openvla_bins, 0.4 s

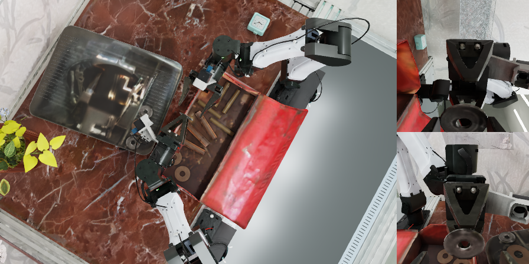R -19 -70 1076, -51 85 -9, -86 -51 7, 66. L -42 -35 1079, 50 -86 11, -3 -14 -99, 43. Camera 1292, 0 -11 -99

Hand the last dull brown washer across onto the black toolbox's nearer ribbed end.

128 128 128 128 128 128 178 128 128 128 127 128 127 85
